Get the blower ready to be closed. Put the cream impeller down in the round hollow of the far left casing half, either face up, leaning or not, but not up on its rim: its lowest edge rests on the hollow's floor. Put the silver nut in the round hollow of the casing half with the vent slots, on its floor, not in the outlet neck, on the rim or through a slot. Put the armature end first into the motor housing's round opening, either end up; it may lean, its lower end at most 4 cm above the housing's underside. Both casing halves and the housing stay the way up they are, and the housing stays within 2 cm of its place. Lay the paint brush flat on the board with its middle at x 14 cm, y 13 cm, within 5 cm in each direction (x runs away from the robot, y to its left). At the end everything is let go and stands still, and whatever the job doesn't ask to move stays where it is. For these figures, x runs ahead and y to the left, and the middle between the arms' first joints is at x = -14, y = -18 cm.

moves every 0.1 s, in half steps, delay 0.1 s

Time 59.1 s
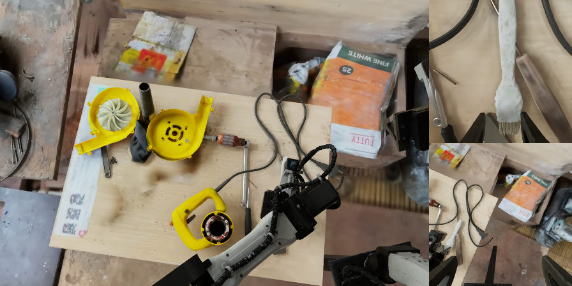C574 R592668311488587547597499526094 L541739279504597526599500484040

L509470510508496497500
L507470509508498497500
L507470509505498498500
L505470508505500498500
L507470509505500498500
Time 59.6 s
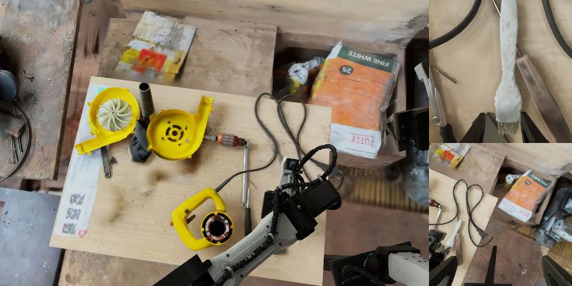C574 R592668311488587547597499526094 L542739279504596526599500485040

L507470509506500496500
L507470509506500496500
L507470509506500496500
L505472508505500498500
L505472508505500498500
L505472508505500498500
L505472508505500498500
L505470508505500498500
L505472508505500498500
L502478505
L499482502
L499484502
L499484502
L499484502
L499484502
L499484502
L499484502
L501490503
L501496503
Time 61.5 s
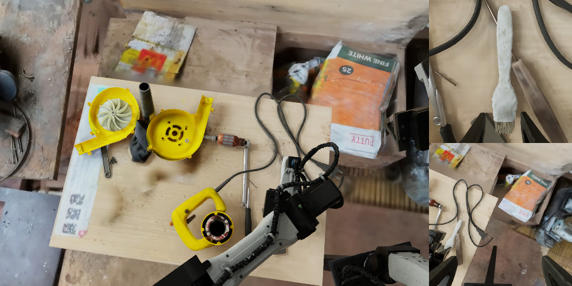C574 R592668311488587547597499526094 L543737280505596528599499485040

L502500501
L504506501
L504512501
L504514501
L503520499
L504526500
L504528500
L504532501
L502534501
L502532501
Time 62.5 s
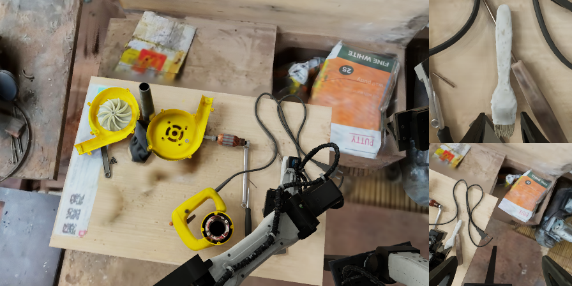C574 R592668311488587547597499526094 L543738281505596528599499485040

L500536500
L499538497
L497536497
L497532497
L497526497
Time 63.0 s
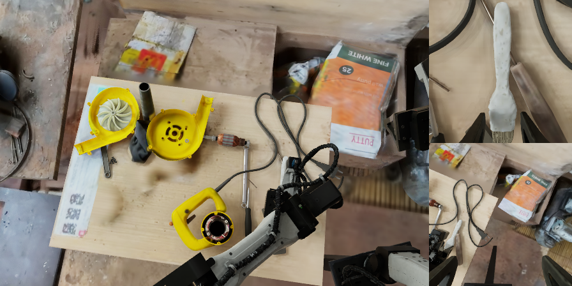C574 R592668311488587547597499526094 L543740281505596528599499485040

L498524499
L497524497
L497524497
L497524497
L497524497
L497524497
L497524497
L497522497
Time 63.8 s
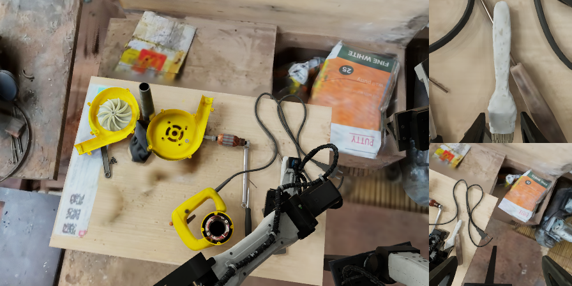C574 R592668311488587547597499526094 L543742281505596528599499485040

L498512499
L500506500
hold
L500504500
L498504499
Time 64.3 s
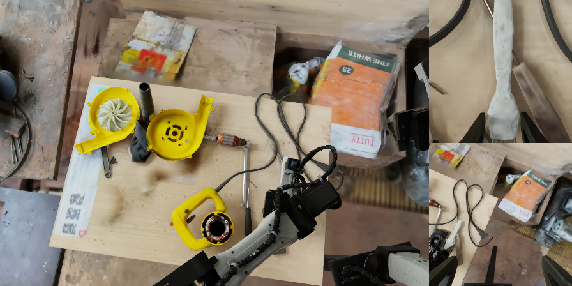C574 R592668311488587547597499526094 L543743281505596528599500485040

L498504499
L498504499
L498504499
L498504499
L498504499
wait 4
L500500500500500500492
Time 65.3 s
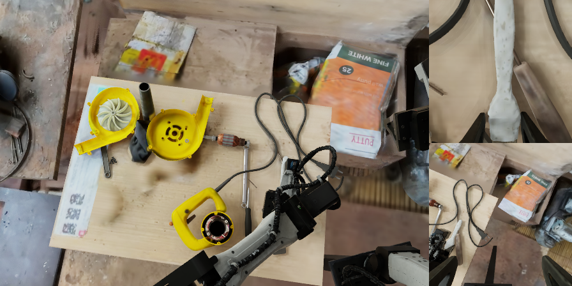C574 R592668311488587547597499526094 L543743281505596528599500485040

L500500500500500500492
L500500500500500500484
L500500500500500500484
L500500500500500500484
L500500500500500500492
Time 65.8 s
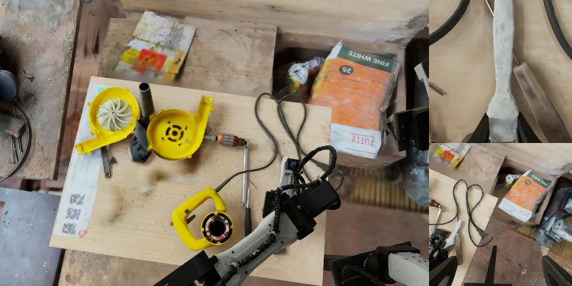C574 R592668311488587547597499526094 L543743281505596528599500485029

L500500500500500500492
L500500500500500500492
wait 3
L500480500
L498462499
L498424499
L500386500503500499490
L496350500506500496490
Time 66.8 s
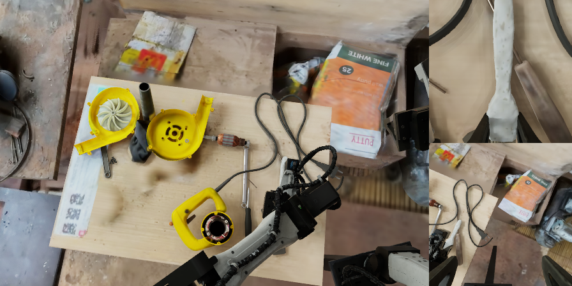C574 R592668311488587547597499526094 L543740281504596528599501485029

L486332497506500496490
L457342490503494497490
L435356486503486497490
L390394479501476498490
L359426477498468499490
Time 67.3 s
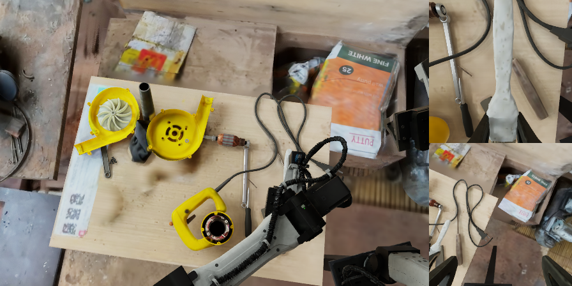C574 R592668311488587547597499526094 L539720279505595530599499488029

L324454477496460500490
L322462485499456497490
L324462483502454494490
L332460484505456491490
L338462487506456490490
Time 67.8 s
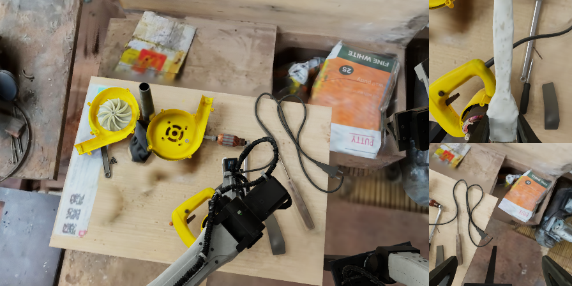C574 R592668311488587547597499526094 L502718273493597524599504514029

L340468487506456490490
L339480483505462491490
L342492477507470494490
L346504471507484494490
L353510471508498495490
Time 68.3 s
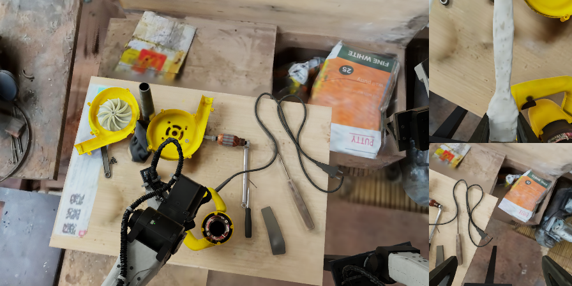C574 R592668311488587547597499526094 L467718268486597521590504543029

L365516473510508495490
L378518476510516495490
L407526490512522496490
L427534500513524494490
L459550516513524494490
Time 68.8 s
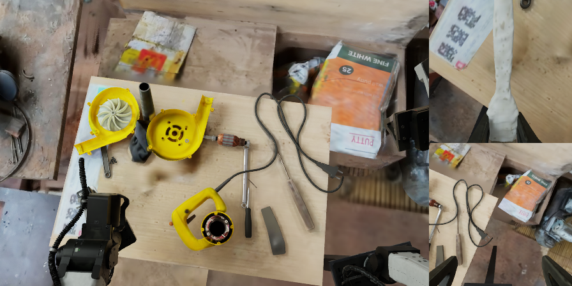C574 R592668311488587547597499526094 L439727260483597520588505548029

L478560530516522493490
L496554539517520494490
L501548541516514493490
L503526542517510494490
L504512540517508494490
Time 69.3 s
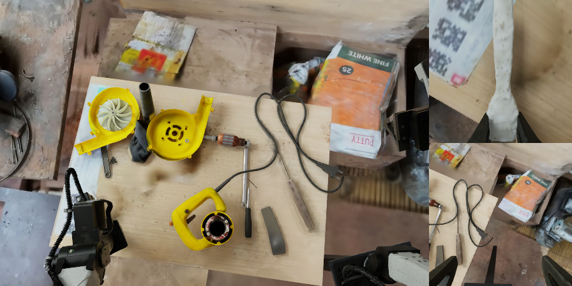C574 R592668311488587547597499526094 L435741260485597520590505542029

L505506532517506496490
L505506526513506494490
L507506520511506494490
L507506520509506493490
L508500518509506493490
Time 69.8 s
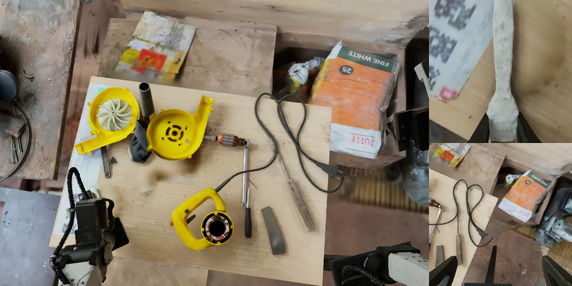C574 R592668311488587547597499526094 L434743263485596524591504542029

L508498514507506494490
L509498510505506493490
L507498509505506493490
L507498509505506493490
L507500509505506493490
L507498509505504493490
L508498507505504493490
L508498507505504493522
L508498507505504493522
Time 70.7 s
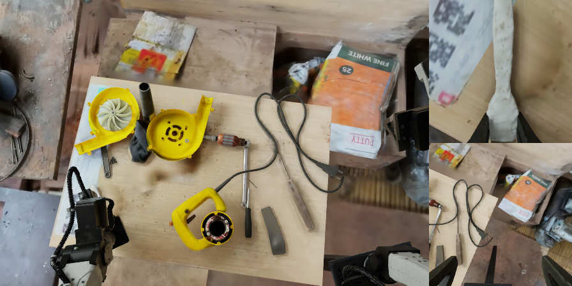C574 R592668311488587547597499526094 L434743263485596525591504542035

L508500507505504493516
L509500504503504493500
L507500503503504493500
L507500503502504494500
L507500503502504494500
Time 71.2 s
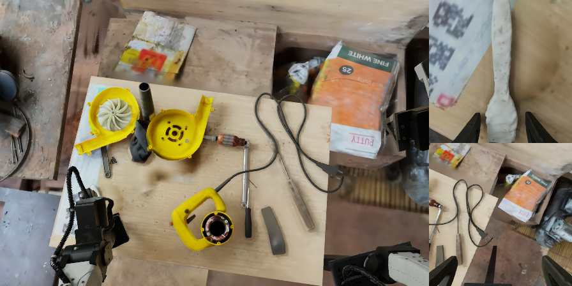C574 R592668311488587547597499526094 L434743264485595527591502542050

L507500503502504494500
L508500501502504494500
L508500501502504494500
L508500501502504494500
L506500500500504494500
L506500500500504494500
R487510501502494501500 L506482500500504494500
R473520504503486503500 L507464498500504496500
R445540509506474507493 L507430498501504496500
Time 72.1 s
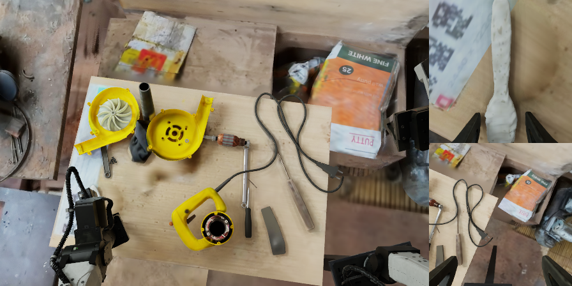C574 R592670311488588546596499527094 L434743264486595526591502542051

R418546513511460511493 L506394502504504495500
R382558521518444515488 L501354503510508497500
R364564529524434520491 L497336490510512497500
R349572536527428523488 L491340469507518498500
R343570540531424525492 L490348453504524500500
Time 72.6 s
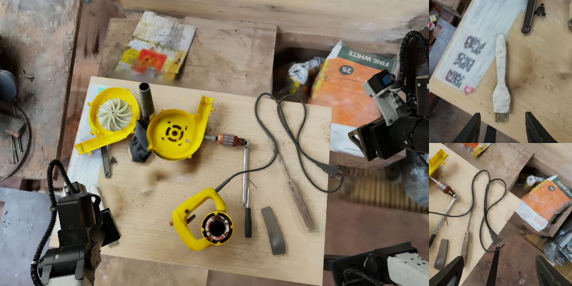C574 R573689312469587538584506555077 L432719266485593534592500540051

R337564544534422528488 L494368448504526501500
R332570546532420529491 L500380451504528500500
R331580544530420529488 L504400457504526500500
R330580539530420529492 L506412464505524498500
R334576535529420531488 L511432472505522498500
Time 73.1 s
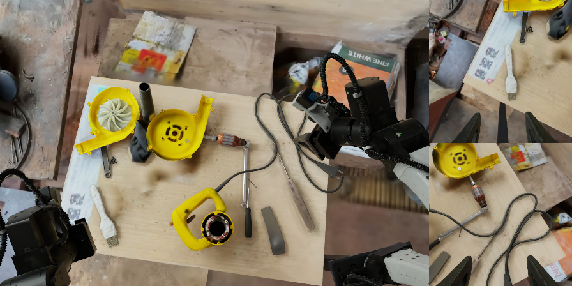C574 R544708317444579525549507587058 L428699260485591538595502531051

R338572532529420531492 L513442477505520498500
R360570525526438527494 L517456485507516498500
R374558522523454524500 L517464489508512497500
R398538520521472523500 L516470493508508497500
R414530523518482520500 L513470494510506497500
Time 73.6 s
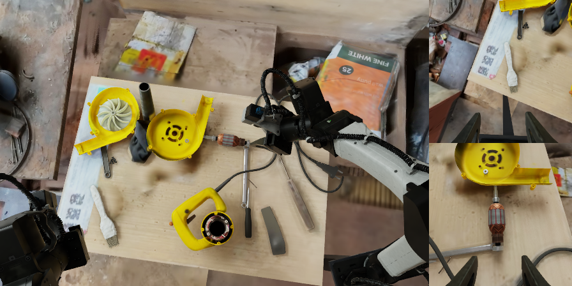C574 R521728320431572509518505598049 L428695258488592537597502526051

R436520520515488517500 L512468496511506498500
R449514515510492513500 L511468498511506498500
R463502512506494511500 L511468498511506498500
R471494508505494510500 L511468498511506498500
R476492506503496508500 L511468498511506498500
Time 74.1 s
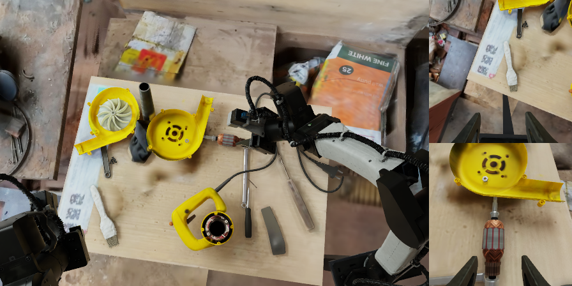C574 R516733322428569510514500599049 L428695258488592537597502525051

R479494505502496507500 L511468498511506498500
R480496503502496507500 L509472499510504497500
R480496501502496507500 L505482498505502498500
R480496501500496506500 L503494499
R481498499500496506500
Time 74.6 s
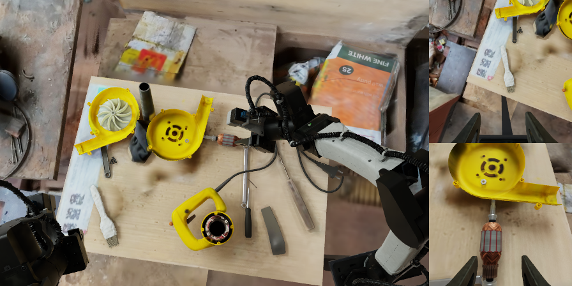C574 R515732323428568511514499599049 L429691257490590542597500524051

R481498499500496506500
R481498499500496506500
R484498498498496506500
R484500498498496506500
R482500497498496506500
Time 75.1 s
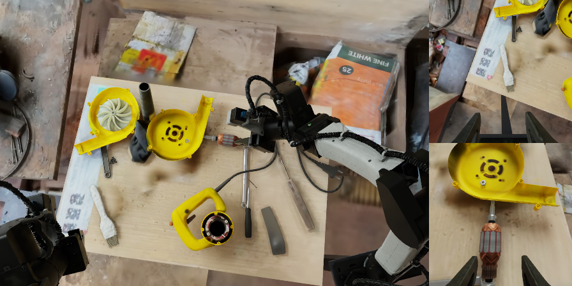C574 R515732323428568511514498599049 L429691257490590542597500523051

R482500497498496506500
R484500498498496506500
R484500498498496506500
R484500498498496506500
R482500497498496506500
R482500497498496506500
R484498498498496506500
R484494498498496506500
R486494499500496506500
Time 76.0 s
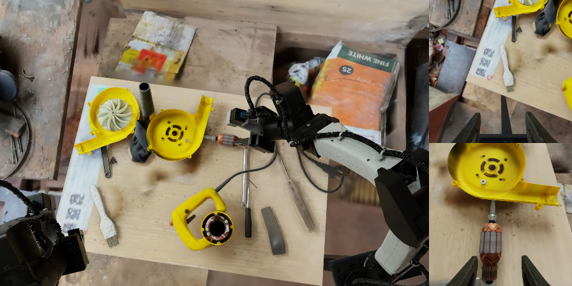C574 R515733323428568511514499599049 L429691257490590542597500523051

R486496499499496504500
R486498497
R486498497
R487498495
R489500496
